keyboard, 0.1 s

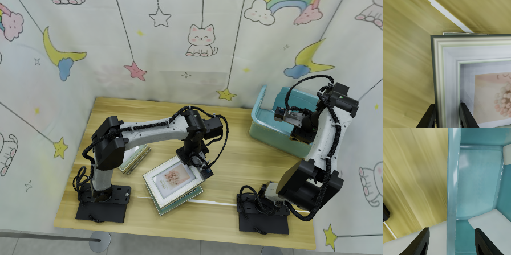R 377 749 369, -10 98 19, 43 -13 89, 54. L 8 840 276, 2 97 -25, -86 -12 -50, 27. Camera 955, 0 89 46, 100 -1 0

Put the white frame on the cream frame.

L> a6 r1 w6 q3 x27
